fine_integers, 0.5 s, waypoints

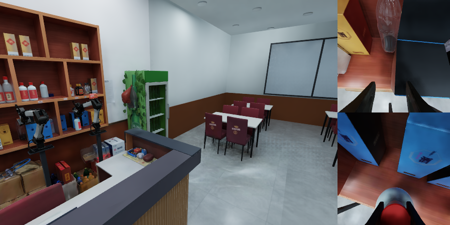R 357 -199 187, 66 20 -72, 29 -96 1, 33. L 315 358 237, 78 -1 -63, 4 -100 7, 45. Camera -2008 660 786, 61 -76 -24, -78 -62 0
35726,-19923,18678,-27932,-4171,-11182,3261,31536,35817,23653,27919,993,13352,4546

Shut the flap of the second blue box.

36089,-15206,21246,-26391,-5444,-12462,0,35275,37966,26463,23821,-4787,15228,4566
